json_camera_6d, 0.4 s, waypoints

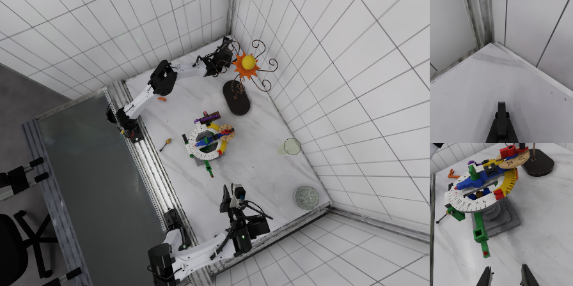R 58 186 747, -19 -74 64, 97 -2 25, 29. L 64 -528 1059, 28 -72 64, 95 32 -6, 7. Camera 976, 0 -17 -98
{"right": {"position": [0.058, 0.186, 0.747], "rotation": [0.172, -0.670, -0.722, 0.967, -0.024, 0.253], "gripper": 0.029}, "left": {"position": [0.064, -0.528, 1.059], "rotation": [0.160, -0.621, -0.767, 0.945, 0.320, -0.062], "gripper": 0.007}}

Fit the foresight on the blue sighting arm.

{"right": {"position": [0.038, 0.150, 0.736], "rotation": [0.084, -0.604, -0.792, 0.958, -0.170, 0.231], "gripper": 0.029}, "left": {"position": [0.070, -0.526, 1.014], "rotation": [0.165, -0.603, -0.780, 0.926, 0.366, -0.087], "gripper": 0.000}}
